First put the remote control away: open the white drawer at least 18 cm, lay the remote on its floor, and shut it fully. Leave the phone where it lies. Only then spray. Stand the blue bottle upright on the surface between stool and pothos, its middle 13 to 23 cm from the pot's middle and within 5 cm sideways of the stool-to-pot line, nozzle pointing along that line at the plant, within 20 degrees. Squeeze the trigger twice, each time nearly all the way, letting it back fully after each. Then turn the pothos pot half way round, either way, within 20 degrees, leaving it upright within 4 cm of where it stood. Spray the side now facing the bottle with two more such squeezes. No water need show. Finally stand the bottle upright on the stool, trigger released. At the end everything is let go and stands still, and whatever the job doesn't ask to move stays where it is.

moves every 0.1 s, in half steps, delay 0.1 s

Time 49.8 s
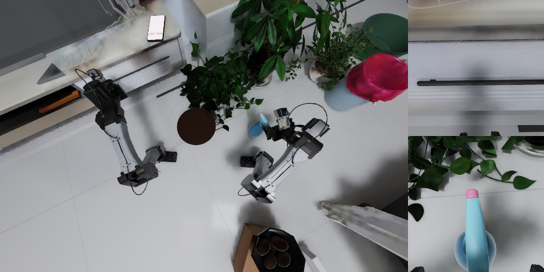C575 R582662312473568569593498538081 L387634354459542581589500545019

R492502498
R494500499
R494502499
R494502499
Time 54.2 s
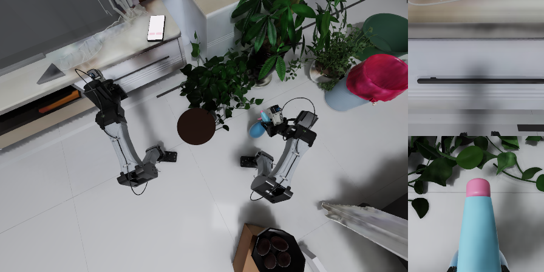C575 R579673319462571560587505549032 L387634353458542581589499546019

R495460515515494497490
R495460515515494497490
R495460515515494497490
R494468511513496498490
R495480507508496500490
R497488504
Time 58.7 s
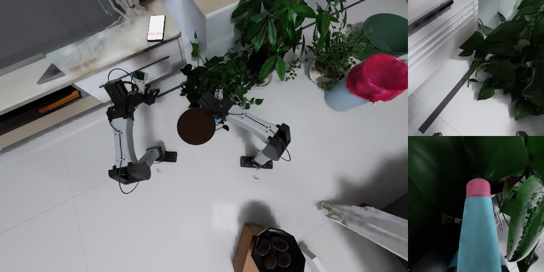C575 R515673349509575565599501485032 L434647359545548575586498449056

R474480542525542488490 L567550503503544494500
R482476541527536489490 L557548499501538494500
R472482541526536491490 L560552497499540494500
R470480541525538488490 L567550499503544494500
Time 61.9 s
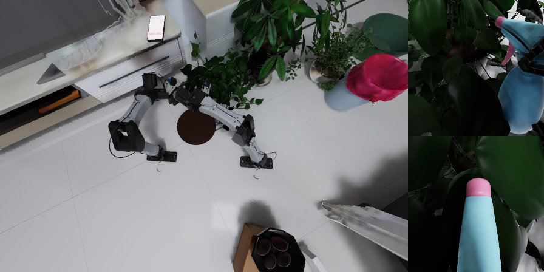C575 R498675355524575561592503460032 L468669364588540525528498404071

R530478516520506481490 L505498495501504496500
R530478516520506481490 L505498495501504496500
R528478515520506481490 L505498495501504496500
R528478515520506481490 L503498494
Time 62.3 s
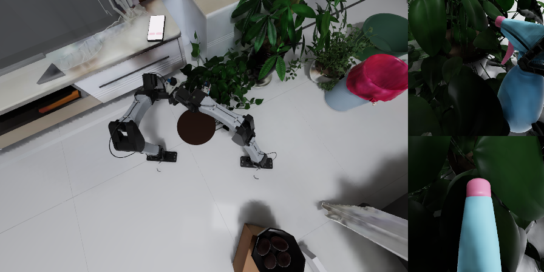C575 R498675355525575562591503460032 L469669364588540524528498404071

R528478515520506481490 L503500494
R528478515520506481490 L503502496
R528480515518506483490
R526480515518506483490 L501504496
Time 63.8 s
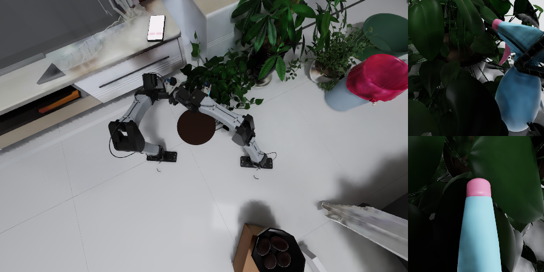C575 R499675356527574562591501459032 L469669364589538523526498404071

R540506526517508487490 L498504498
R544496523517508487490 L500504498
R536506513513508486490 L498504498
R531514508511508486490 L498504498
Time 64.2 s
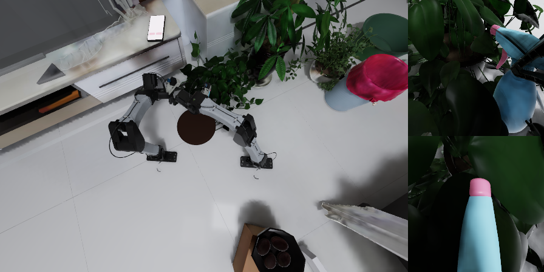C575 R500677356526572564591503459032 L469669364589538523526498404071

R526522503509508485490 L500504498
R520530500509508485490 L498504498
R522530502507508483490 L498506498
R524528505505506485490 L498504498
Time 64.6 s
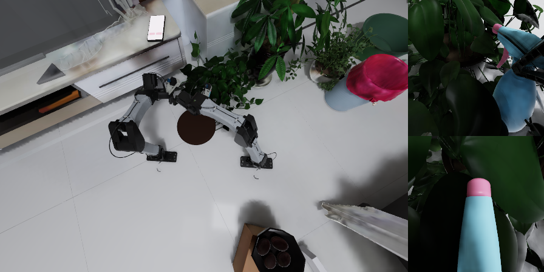C575 R500678356527571566591504458032 L469669364589538523526498403071

R525528507505506485540 L498504498
R525528509503506484540 L498504498
R523526508503506484538 L498504498
R522520510505506487508 L498504498
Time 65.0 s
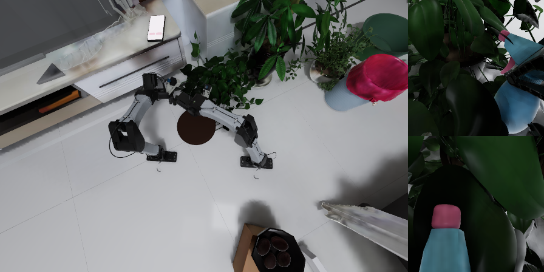C575 R500679355528570566591504458072 L469669364589538523526498403071

R520520510505506487500 L498504498
R521520508503506486500 L498504500
R521520508503504486500 L500504500
R520520510503504484500 L500504498
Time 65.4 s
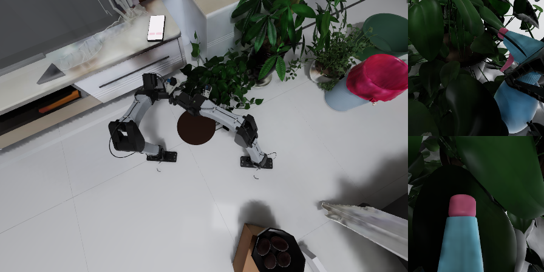C575 R500679355528570566591504458077 L469669364589538523526498403071

R522492514505498485500 L500504498
R523464521509492483500 L500504500
R522436525511486484500
R521408528515484487500
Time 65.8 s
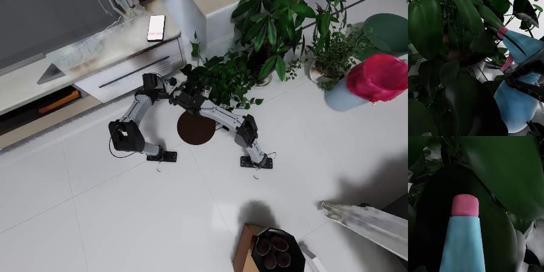C575 R500678355527570566592501461077 L469669364589538523526498403071

R534398547518490491500
R553404565520498494500
R559432564516504491500
R567456566514510490500 L511506498500510500507
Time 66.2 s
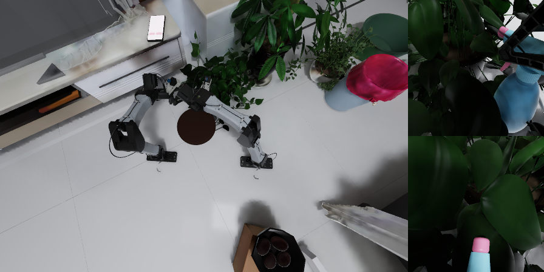C575 R502667361522567571594504467077 L469669364589538523526498403071

R568468568513514494500 L521512498500518498507
R575472576513518496500 L531510500503526496500
R562476557511514494500 L525490507511520496500
R567492541506518501493 L527482507515522495500
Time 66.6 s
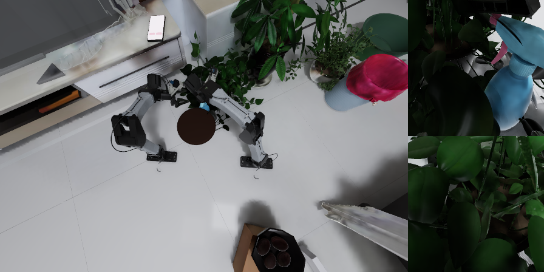C575 R510664371525565572592507461077 L472675362591539514518492402077

R577512533503522507493 L531484506513526494500
R581522526500524508500 L535490507511528494500
R595534514496530511491 L537494507513532494506
R592542499495530517491 L537492507516532493506
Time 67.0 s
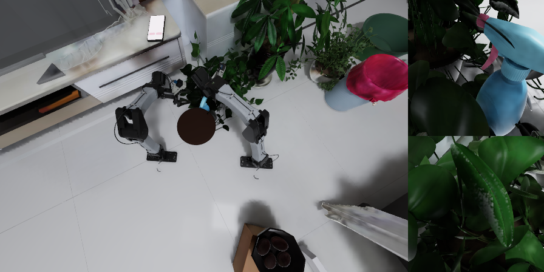C575 R516665376527565571589511455071 L476676362592538504508490401077

R581542493497528518495 L535488511520530492500
R571540491496528520492 L535490511522530492500
R559540491495528517492 L533490508520530492500
R553540492495526515500 L533492510520528490500
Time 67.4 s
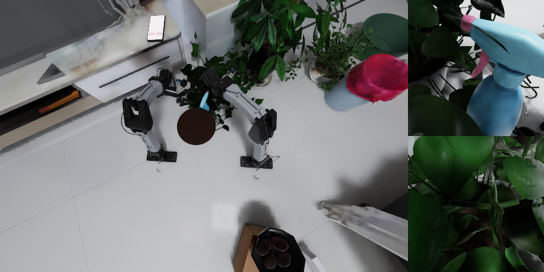C575 R528672376528572564580519443057 L482678362592537487490489401083

R546534495496522511500 L526492511520522490500
R538528495498520512495 L522490510520518492507
R531522496498520510495 L521488508516518493507
R527520497498520508500 L521490508514516492500
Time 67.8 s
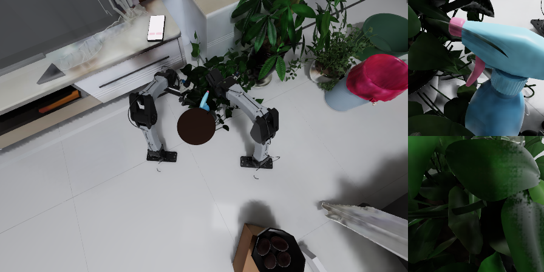C575 R531677376526576559573524436051 L486680362591535477479491403088

R527522497499518506500 L520494510514514492500
R529526497497518504500 L517492509514514492500
R529530497495518503500 L517490507511514494500
R529530497496518501500 L517492509512512492500
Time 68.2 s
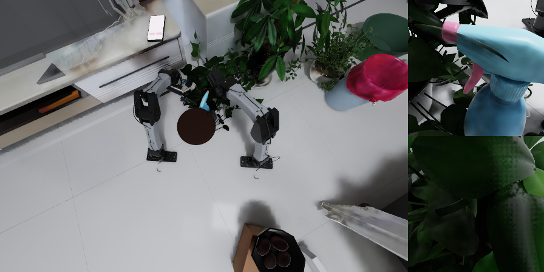C575 R530679376524578557567529432050 L488681362589534470471492405089

R529528497496514497500 L513492509511508494500
R529526497497512493500 L507490507511504494500
R531526498496510491500 L505486507509502496500
R531524500496508491500 L505486507507502497500
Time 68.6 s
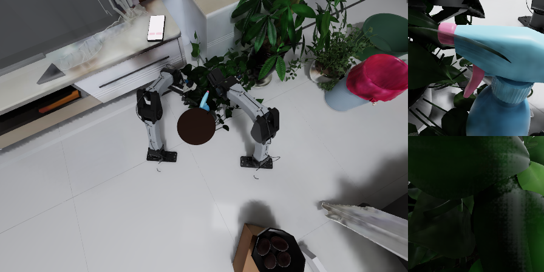C575 R530679375523579556564531430050 L489681362589534468467495406089

R531524500496508491500 L505486507
R531524500496508489500 L505486507
R529522499496508489500 L503488505
R529522499496508489500 L503488505
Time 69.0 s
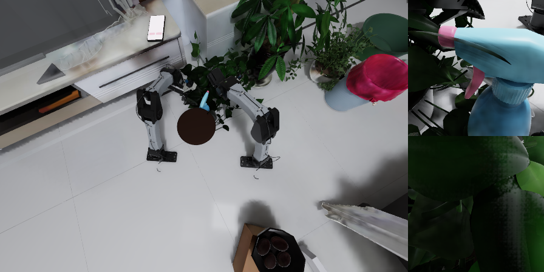C575 R530679375523580556563532429050 L489681362589534468467497406089

R529522499496506489500 L503490505
R529522499496506489500 L503490507
R529522499496506489500 L503490505
R529522499496506489500 L503490507
R529522499496506489500 L503488507
R527520499498506489500 L505490507
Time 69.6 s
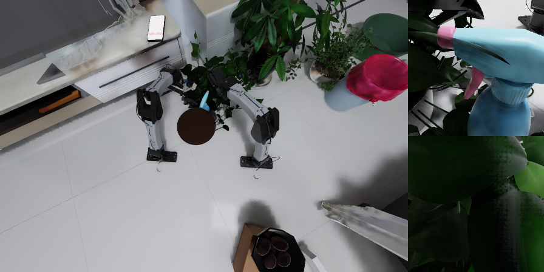C575 R531680375523580556563531429050 L489681362589534468467497406089

R520516500498506491500 L505490507
R512510500499504494500 L503490507
R510506502 L503490507
R508506502 L505490507
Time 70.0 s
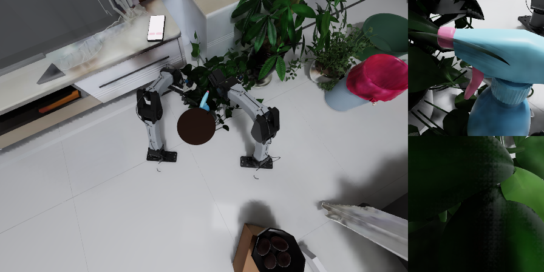C575 R533681375526580555563529428050 L489681362589534468467497406089

R508506502 L505490507
R508506502 L503490507
R508506502 L503490507
R508506502 L503490507
R506506501 L503490507
R504508501 L505490507
R502506500 L503492505
L502496502
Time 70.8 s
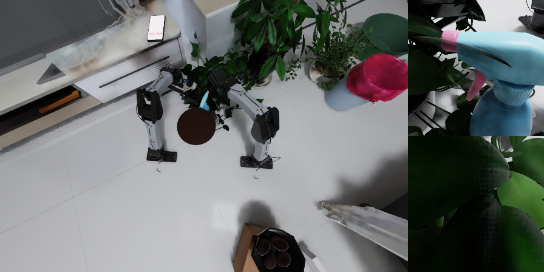C575 R534682375527579554563528427050 L489680363589534468467498406089

L502496500
R500504500 L502496500
L502496500
L502496500
L502496500
L502496500
L502496500
L502496500
L502496500
hold
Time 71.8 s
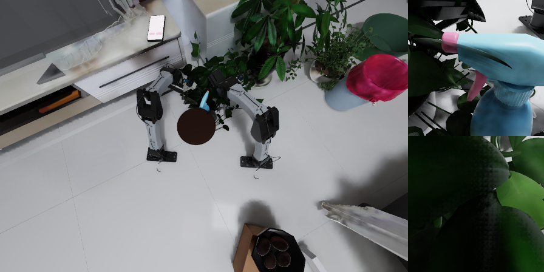C575 R534682375528579554562528427050 L490680363589534468467498406089

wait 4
L496522491498500498500
L491544482
L487566471497502495500
L484572464495502495500
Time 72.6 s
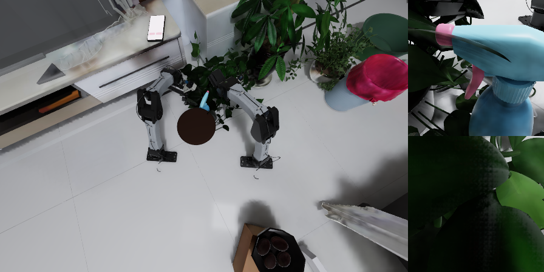C575 R534682375528579554562528427050 L490683361589532467466498406089

L494566466497504493500
L502564468497504493500
L512556472497504493500
L520550469495506495500
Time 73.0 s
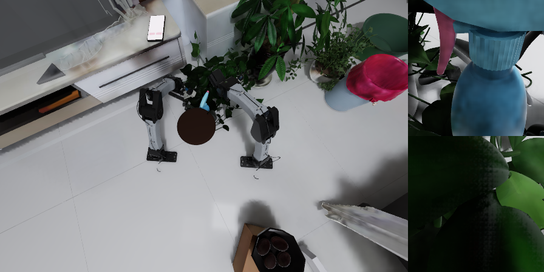C575 R534682375528579554562528427050 L489693357589529466464499407089

L528540469493504497500
L530532471492502498500
L530522471487500502500
L530512471485498503500
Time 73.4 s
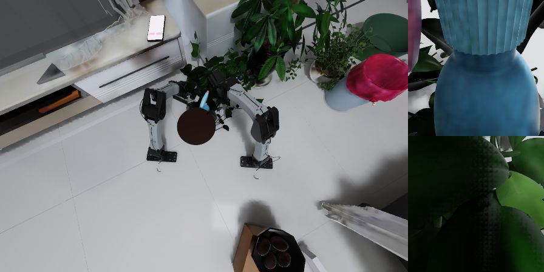C575 R534682375528579554562528427050 L495699354589527463461504408089

L517504477487498504500
L503492482487496504500
L496484491493496503494
L495484493496496501494
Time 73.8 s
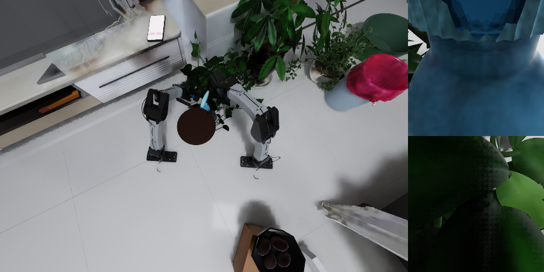C575 R534682375528579554562528427050 L498702352589526462461499408088

L495484495500498502488
L493484495500498502488
L493484495502498500488
L493484495502498500488
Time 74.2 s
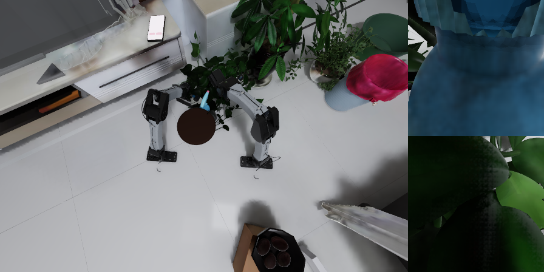C575 R534682375528579554562528427050 L498702352589526462461498408082

L495484495502498500494
L495484495502498500494
L502480502502500500494
L507478507500502500504
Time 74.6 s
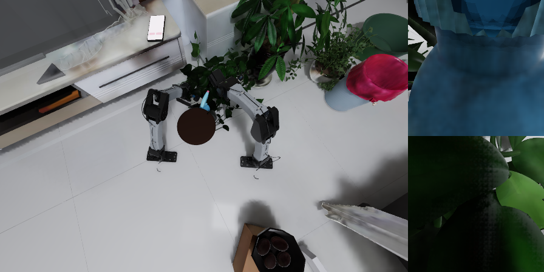C575 R534682375528579554562528427050 L498702352589526462461497408081

L508478510
L513478517505502495500
L515478517503502493500
L517476519503502493500
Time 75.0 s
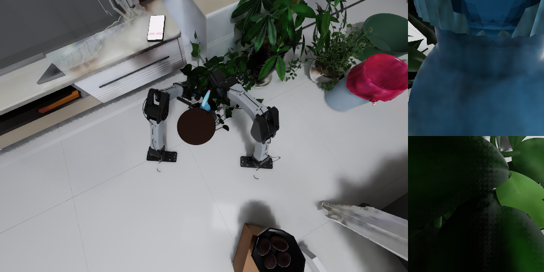C575 R534682375528579554562528427050 L499702353587529460460495409081

L513476515503502493500
L514480513504500491500
L513482515504500491500
L515486515502500490500
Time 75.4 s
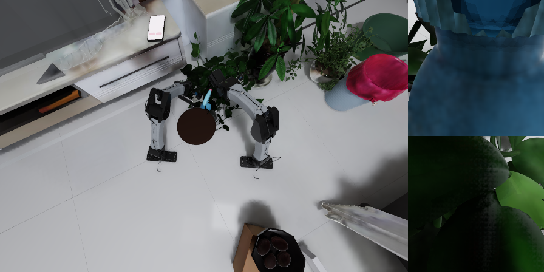C575 R534682375528579554562528427050 L501702354586530459459495409081

L513486515502498490500
L509484508502498492500
L506484503499498494514
L504484503499498494511
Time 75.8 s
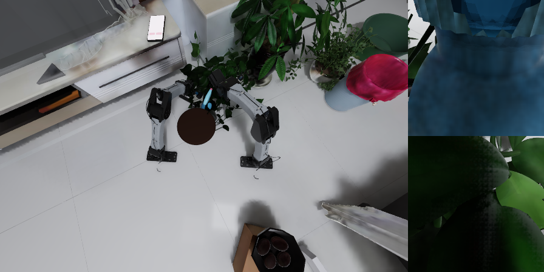C575 R534682375528579554562528427050 L502702356587529459458497409083

L504486503499498496507
L502490502
L502492502
L502492502
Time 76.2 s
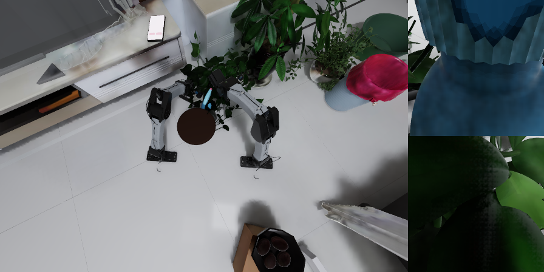C575 R534682375528579554562528427050 L502701356588526460459497409091

L502494502
L502494502
L502494502
L502494502
L500494502
L500494502
L502494502
L502494502
L500494502
L500494502
L502494502
L502494502
L500494502
L503468505502500502500
L504444509503500505500
L506424511507500505500
L502414509509500508500
L499410504511500508500
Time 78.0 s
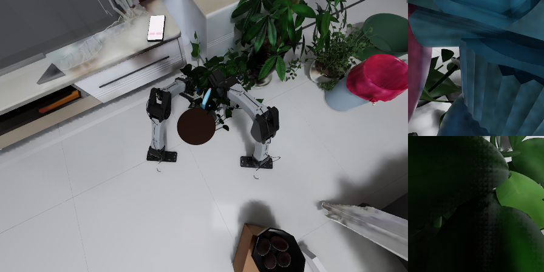C575 R534682375528579554562528427050 L503695357587527459459494409091

L500410502515500507500
L498426500513500507500
L496444497511500506500
L496462499509500506500
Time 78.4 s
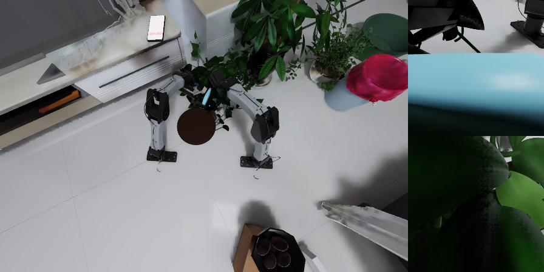C575 R534682375528579554562528427050 L504685358586530459458496409091

L496472499507500503500
L496474497507498503500
L496478497507498503500
L495478495506500503500
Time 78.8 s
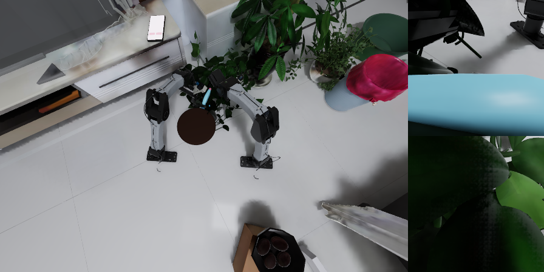C575 R534682375528579554562528427050 L504683358586531459458496409091

L495478495506500503500
L494480497508500502500
L496480499510500502500
L496480497508500502500
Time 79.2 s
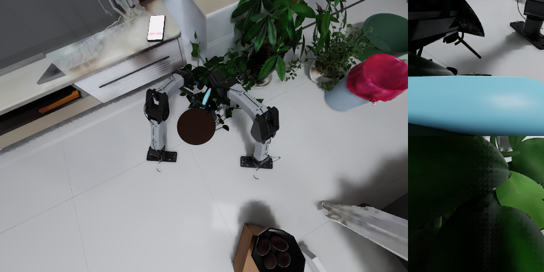C575 R534682375528579554562528427050 L504683358586531459458495409091

L496480497508500502500
L496480497508500502500
L496480497508500502500
L496480499508500502500
L496480497508500502500
L498482500506500499500
L498488500
L498490500
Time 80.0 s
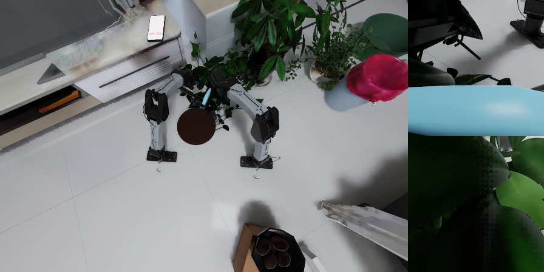C575 R534682375528579554562528427050 L503682358585532459458496409091

L498490500
L498490500
L498490500
L498490500
L498492500
hold
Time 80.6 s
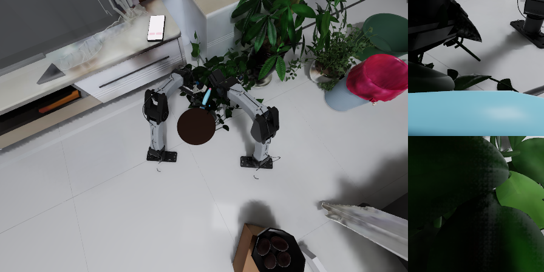C575 R534682375528579554562528427050 L503681358586532460458497409091

hold
hold
hold
L500500500500500500460
L500500500500500500460
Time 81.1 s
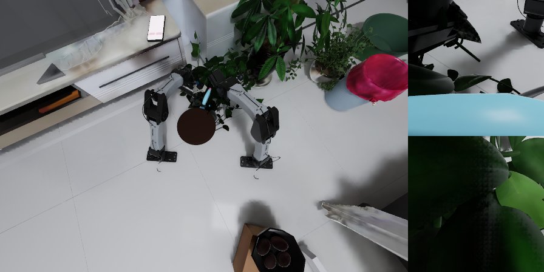C575 R534682375528579554562528427050 L503681358586533460458498409081

L500500500500500500460
L500500500500498500460
L502502502500498500460
L500502500500498500460
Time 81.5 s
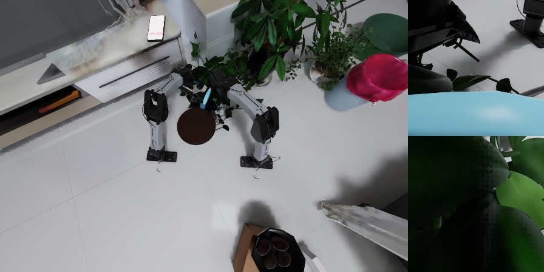C575 R534682375528579554562528427050 L503681358585533460458498409043

L500502498498500500460
L500502498498500500460
hold
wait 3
L500502500500500498540
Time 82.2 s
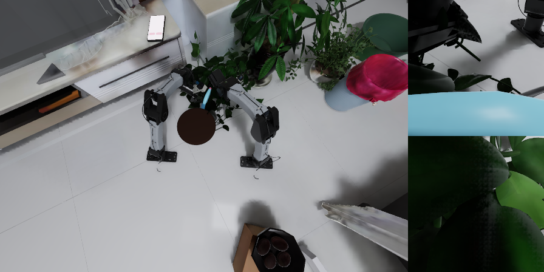C575 R534682375528579554562528427050 L503681358585534460458498409043

L500502500500500498540
L500502498498500500540
L500502498498500500512
L500502498498500500506
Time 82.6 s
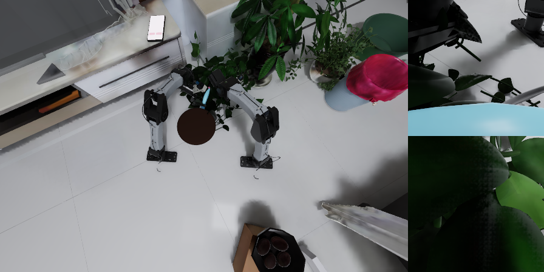C575 R534682375528579554562528427050 L503681358585534460458499409088

hold
hold
hold
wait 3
L500502500498500500460
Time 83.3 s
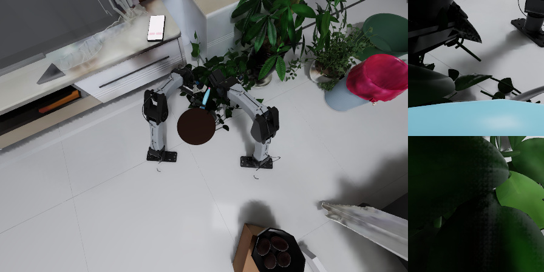C575 R534682375528579554562528427050 L503681358585534460458499409091

L500502500498500500460
L500502500498500500460
L500502500498500500460
L500504500500500500460
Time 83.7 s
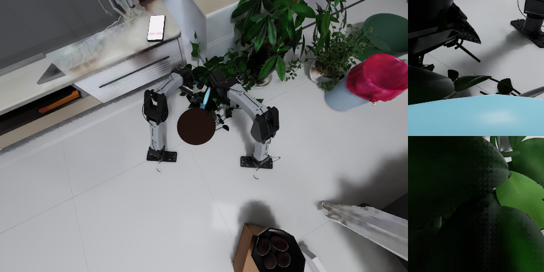C575 R534682375528579554562528427050 L503680358585533460458498409044

L500502500500498500460
L500502500498498500460
L500502500498500500460
hold
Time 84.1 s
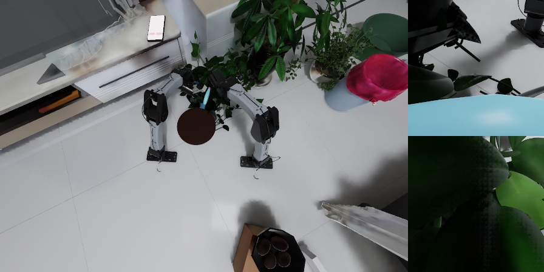C575 R534682375528579554562528427050 L503680358585533460458498409043

hold
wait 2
R504524503 L500502502500500500540
R509546508500504500500 L500502502498500500540
R513562507 L502502502498500500540
